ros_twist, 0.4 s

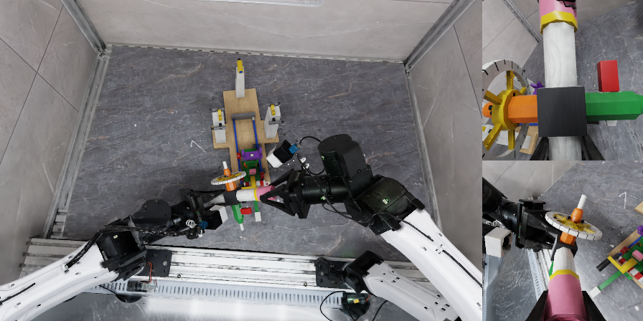R 163 -42 239, 0 82 -57, 79 -35 -51, 31. L 163 67 170, 51 -80 -33, -81 -31 -50, 27. Camera 23 20 829, 34 1 -94, 6 -100 1

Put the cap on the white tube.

right_twist: {linear: {x: 0.001, y: 0.001, z: -0.002}, angular: {x: -0.01, y: 0.00, z: -0.01}}
right_gripper: {position: 0.016}
left_twist: {linear: {x: -0.004, y: -0.002, z: -0.001}, angular: {x: 0.00, y: 0.00, z: 0.00}}
left_gripper: {position: 0.026}
